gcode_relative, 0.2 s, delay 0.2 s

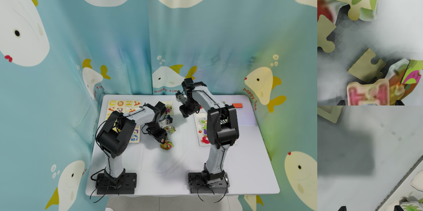R 345 -152 78, -1 0 -100, 53 -85 0, 47. L 209 10 29, -27 -27 -92, -67 -64 38, 52. Camera -115 18 930, 52 0 -85, -1 -100 0

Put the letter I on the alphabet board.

T1 G91 G1 X0.0 Y0.0 Z0.0 A0.0 B0.0 C0.0 S46.4
T2 G91 G1 X-0.1 Y0.3 Z0.4 A-0.2 B-0.3 C0.2 S51.8
